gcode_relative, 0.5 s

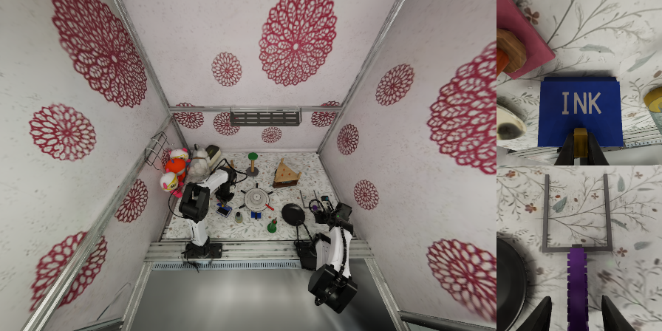R 177 -366 71, 58 -2 -81, -3 -100 0, 45. L 245 210 76, -29 15 -94, -47 -88 0, 12. Camera -129 58 897, 64 0 -77, -1 -100 -1

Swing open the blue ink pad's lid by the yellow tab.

T1 G91 G1 X0.0 Y0.0 Z0.0 A0.0 B0.0 C0.0 S46.5
T2 G91 G1 X5.5 Y-3.8 Z-1.1 A0.1 B0.8 C0.1 S8.6
